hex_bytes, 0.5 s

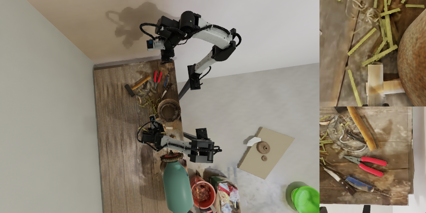R 6 657 394, -43 90 -5, -12 0 99, 94. L -34 920 9, -10 79 60, 96 -9 27, 14. Camera 960, 0 99 14, 100 0 0

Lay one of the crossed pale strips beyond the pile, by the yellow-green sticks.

8008008008008008000006CC4BE7147BB7A2732E55
